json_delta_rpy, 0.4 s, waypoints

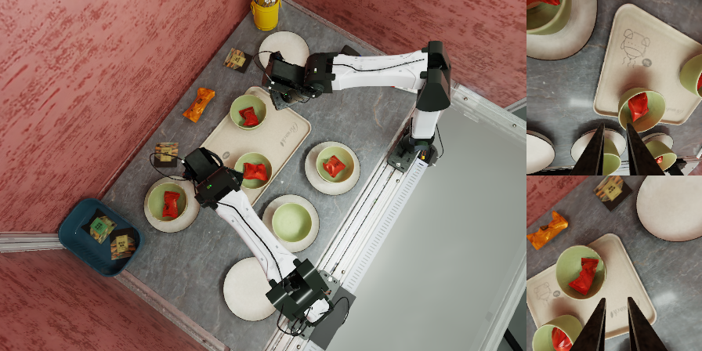R 435 -146 130, 41 -7 -91, -48 -87 -15, 29. L 398 163 136, 11 -16 -98, 25 -95 18, 30. Camera 245 216 930, 11 -16 -98, -83 -56 0

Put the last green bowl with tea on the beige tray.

{"right": {"position": {"x": -182.1, "y": -3.1, "z": 0.3}, "rotation": {"roll": 4.0, "pitch": 8.1, "yaw": 12.0}, "grip": 0.33}, "left": {"position": {"x": 93.2, "y": 133.9, "z": 1.2}, "rotation": {"roll": 4.3, "pitch": -12.9, "yaw": -9.0}}}
